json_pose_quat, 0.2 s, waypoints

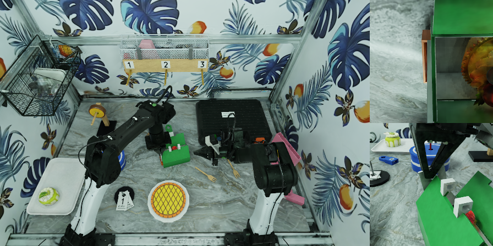R 339 -111 108, 3 99 -11, 100 -3 0, 0. L 342 48 104, -16 -5 -99, 27 -96 0, 3. Camera -127 -58 898, 63 0 -78, -1 -100 0
{"right": {"position": [0.339, -0.111, 0.108], "rotation": [0.463, -0.535, -0.520, -0.479], "gripper": 0.000}, "left": {"position": [0.342, 0.048, 0.104], "rotation": [0.012, 0.987, 0.137, -0.082], "gripper": 0.003}}

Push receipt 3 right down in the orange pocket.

{"left": {"position": [0.340, 0.047, 0.103], "rotation": [0.011, 0.987, 0.135, -0.088], "gripper": 0.000}}
